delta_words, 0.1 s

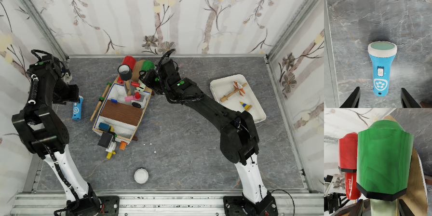R -75 707 489, -62 57 53, 64 76 -7, 46. L -410 776 420, -1 100 5, 99 0 11, 59. Camera 858, 0 89 45, 100 0 0

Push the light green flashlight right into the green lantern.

R left 4 down 8 near 1 tipnear 1 tipright 1 open 1 L right 0 open 1
